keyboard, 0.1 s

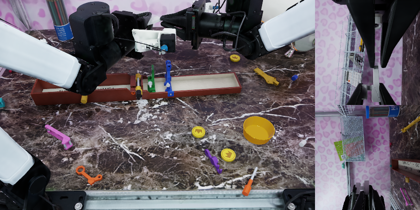R 15 317 593, -93 6 37, 4 100 -7, 9. L -31 309 581, 51 2 86, 6 100 -6, 23. Camera 540, -2 72 70, 100 2 0

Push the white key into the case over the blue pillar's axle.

R> x9 L> x6
